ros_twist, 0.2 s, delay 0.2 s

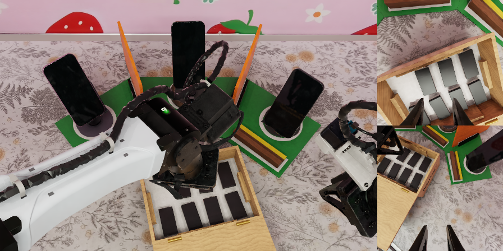R 231 -210 214, 43 37 -83, 64 -77 -1, 27. L 301 3 116, 22 -12 -97, -15 -98 9, 37. Camera 6 7 759, 53 0 -85, 0 -100 0

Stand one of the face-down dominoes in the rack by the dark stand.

right_twist: {linear: {x: 0.000, y: 0.000, z: 0.000}, angular: {x: 0.00, y: 0.00, z: 0.00}}
right_gripper: {position: 0.027}
left_twist: {linear: {x: -0.060, y: -0.003, z: -0.028}, angular: {x: -0.08, y: 0.08, z: 0.36}}
left_gripper: {position: 0.036}
